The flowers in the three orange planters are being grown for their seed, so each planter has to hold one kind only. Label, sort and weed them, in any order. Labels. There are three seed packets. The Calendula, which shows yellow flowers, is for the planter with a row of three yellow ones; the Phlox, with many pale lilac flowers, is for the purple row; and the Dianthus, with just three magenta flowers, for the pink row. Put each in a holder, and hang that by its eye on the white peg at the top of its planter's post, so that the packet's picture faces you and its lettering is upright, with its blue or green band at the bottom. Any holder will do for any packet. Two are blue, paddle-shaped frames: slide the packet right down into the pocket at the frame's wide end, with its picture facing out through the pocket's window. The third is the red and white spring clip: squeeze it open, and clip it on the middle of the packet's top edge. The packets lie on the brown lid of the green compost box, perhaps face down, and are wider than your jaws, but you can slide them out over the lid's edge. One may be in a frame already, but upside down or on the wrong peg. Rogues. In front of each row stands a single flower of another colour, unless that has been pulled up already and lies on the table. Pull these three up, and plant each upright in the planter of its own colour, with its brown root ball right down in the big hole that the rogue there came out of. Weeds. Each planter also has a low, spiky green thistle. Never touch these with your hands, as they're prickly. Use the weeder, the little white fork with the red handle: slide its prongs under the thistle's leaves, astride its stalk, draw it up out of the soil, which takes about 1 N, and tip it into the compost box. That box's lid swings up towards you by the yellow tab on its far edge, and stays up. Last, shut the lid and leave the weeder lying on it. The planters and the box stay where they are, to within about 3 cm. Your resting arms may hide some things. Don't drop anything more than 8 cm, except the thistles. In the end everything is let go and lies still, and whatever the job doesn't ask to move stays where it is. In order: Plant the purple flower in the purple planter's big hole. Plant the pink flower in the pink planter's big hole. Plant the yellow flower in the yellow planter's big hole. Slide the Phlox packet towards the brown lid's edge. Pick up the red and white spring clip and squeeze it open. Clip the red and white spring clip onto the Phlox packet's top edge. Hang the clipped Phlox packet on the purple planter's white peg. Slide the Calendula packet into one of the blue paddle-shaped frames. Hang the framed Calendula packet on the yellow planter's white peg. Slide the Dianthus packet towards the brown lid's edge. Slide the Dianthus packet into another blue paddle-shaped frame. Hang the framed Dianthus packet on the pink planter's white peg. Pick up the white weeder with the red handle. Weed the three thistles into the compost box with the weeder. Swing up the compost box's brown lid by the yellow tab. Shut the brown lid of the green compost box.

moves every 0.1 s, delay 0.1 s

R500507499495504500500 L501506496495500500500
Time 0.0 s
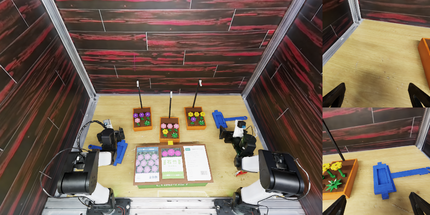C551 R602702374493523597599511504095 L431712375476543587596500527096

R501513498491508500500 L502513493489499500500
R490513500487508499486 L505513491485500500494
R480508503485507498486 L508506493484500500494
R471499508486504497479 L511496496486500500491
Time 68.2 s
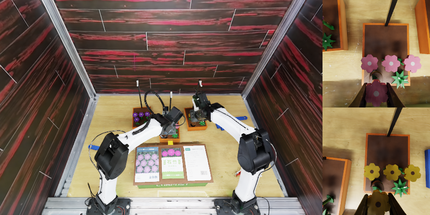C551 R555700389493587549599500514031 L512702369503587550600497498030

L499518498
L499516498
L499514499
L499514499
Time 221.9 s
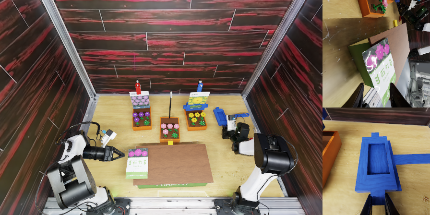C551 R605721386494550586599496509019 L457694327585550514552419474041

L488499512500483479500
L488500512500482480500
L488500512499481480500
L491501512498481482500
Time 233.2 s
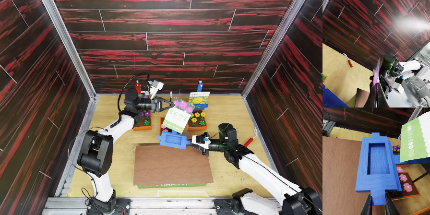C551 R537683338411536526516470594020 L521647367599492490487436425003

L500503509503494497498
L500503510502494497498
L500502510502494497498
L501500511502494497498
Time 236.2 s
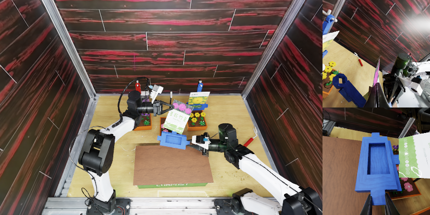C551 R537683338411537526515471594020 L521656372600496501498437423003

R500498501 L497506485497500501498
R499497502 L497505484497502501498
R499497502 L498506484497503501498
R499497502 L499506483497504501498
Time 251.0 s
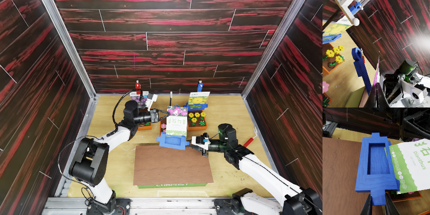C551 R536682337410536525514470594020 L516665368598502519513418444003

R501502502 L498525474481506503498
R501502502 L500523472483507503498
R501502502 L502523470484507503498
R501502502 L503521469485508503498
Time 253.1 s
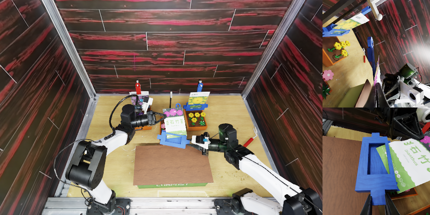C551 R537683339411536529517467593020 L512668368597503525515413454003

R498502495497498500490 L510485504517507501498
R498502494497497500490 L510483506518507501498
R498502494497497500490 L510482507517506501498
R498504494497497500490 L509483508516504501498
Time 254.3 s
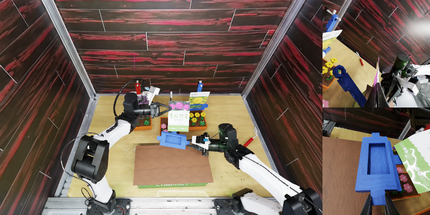C551 R536683338411536526515470594020 L518655369600498506503434425003

L503478495510498499498
L502478496509498498498
L501479497509497498498
L500482500508497498498
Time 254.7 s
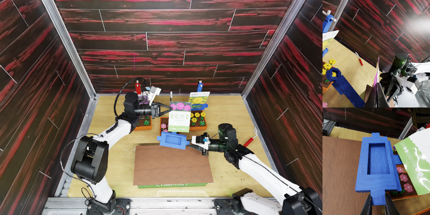C551 R536683338411537526515470594020 L519653367600498504502437423003

L500484501507497499498
L500484501507497499498
L500484501506497498498
L500486501505497498498
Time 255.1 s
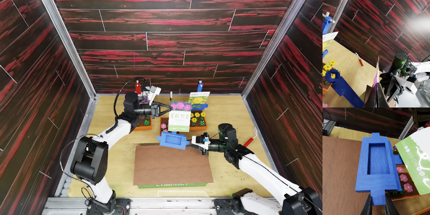C551 R536683338411537526515470594020 L519652367600498504502439421003

L500490501504497499498
L500494503502498499498
L500497503
L500500502
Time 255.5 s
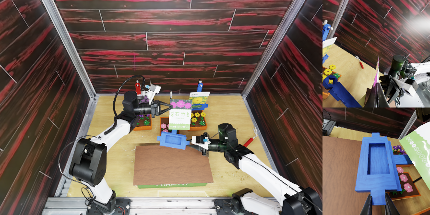C551 R536683338411537526515470594020 L519649367600496506503442419003

L500502501
L500502501
L500502500
L500503500
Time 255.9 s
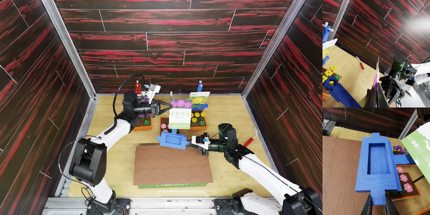C551 R536683338411537526515470594020 L519648367600496506503443418003

L500503500
L500503500
L500503500
L500503500
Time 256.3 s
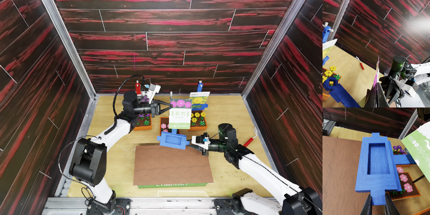C551 R536683338411537526515470594020 L519648367600496506503443418003

L500503500
L500503500
L500503500
L500503500
L500503500
L500503500
L501504502499504504498
L502504503499508508498
L503504505499511510498
L503505504499512510498
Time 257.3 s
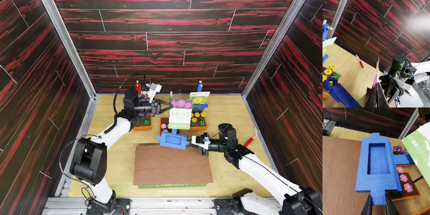C551 R536683338411537526515470594020 L520648368600499503502443418003

L501511502497512510498
L500515501495511510498
L498515500495510509498
L497513498495509508498
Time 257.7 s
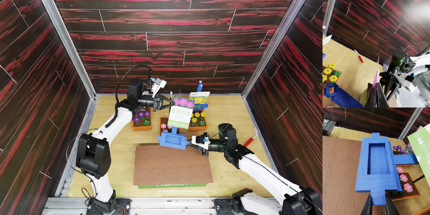C551 R536683338411537526515469594020 L522647370599508493498444417003

L496512497495509508498
L496511497495508507498
L495511496495508507498
L495511494494508506498
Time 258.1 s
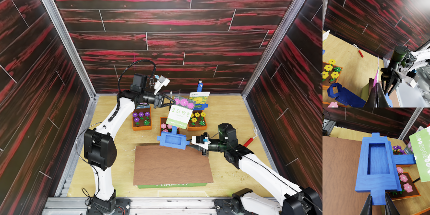C551 R536683338411536526515469594020 L523648371598516486497444417003

L494509493494507504498
L494508491494505502498
L493507490493503501498
L494502493495502499498
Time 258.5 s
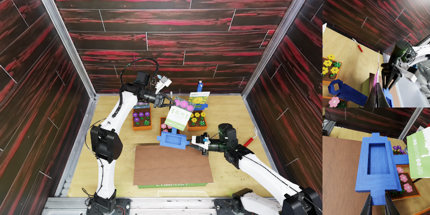C551 R536683338411536526515469594020 L522650371596521480496442418003

L495500496496502498498
L496499497497501498498
L497499498497501498498
L498499500
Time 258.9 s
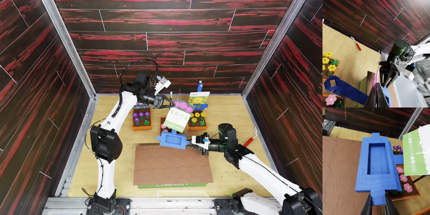C551 R536683338411536526515469594020 L521650370596520479495441420003

hold
hold
hold
hold
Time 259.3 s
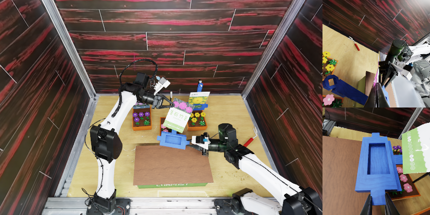C551 R536683338411536526515469594020 L521650369596519478494439421003

L500502502503500500498
L500504503505500499498
L499508503505500499498
L499512503504500499498
L498513501
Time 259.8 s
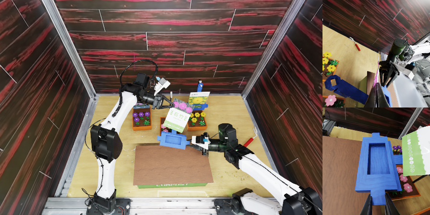C551 R536683338411536526515469594020 L521653370596519478494440420003

L498511500502499500498
L497509498501499500498
R500498500 L497509495500498501498
R500496501 L497506491498498502498
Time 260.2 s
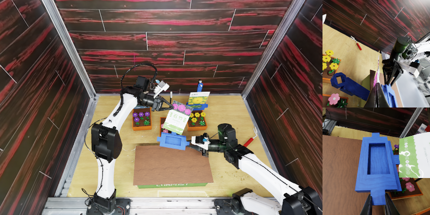C551 R536684337411538525514472595020 L520658372596517479493441420003

R500495502503501502490 L498504488497498503498
R500494504503501502490 L498502487496499504498
R501495504503502501490 L498504487495499504498
R501495504503502501490 L498506486494499504498
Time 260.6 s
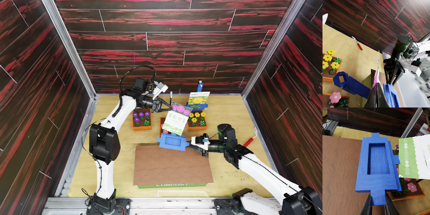C551 R536684337411538524513472595020 L519659371596517480493442419003

R501495504503502501490 L498507485493499505498
R501495504503502501490 L502504489494498504498
R501494504503502501490 L506503494495497503498
R501495504503501501490 L510503494495497503498
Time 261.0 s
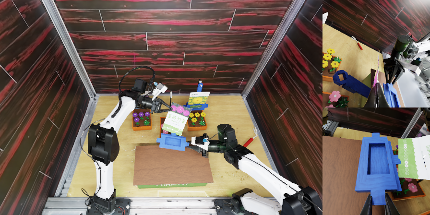C551 R536684336410537524514473595020 L519659371597516480494441419003

R500495503503501501490 L513503494496497503498
R500496502 L516504490496498503498
R499496501 L518506487495499504498
R499497500 L518504486496498502498
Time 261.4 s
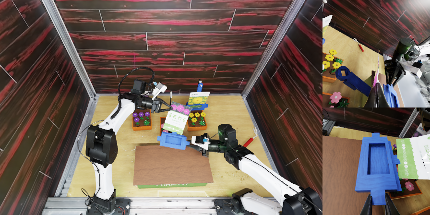C551 R537684338411537527516471594020 L520659372597515483496441420003

R499497499 L517502487496497501498
R499497499 L511502486496496500498
R499497499 L509500486496495499498
R499498499 L506501484495494498498
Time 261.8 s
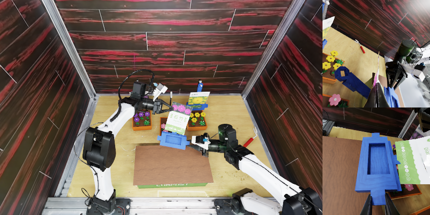C551 R537684338411537527517471594020 L521659371598514488499441420003

R499498499 L504502483494493498498
R499498499 L502503483493493497498
R499498499 L501505483492494497498
L500509482488495498498
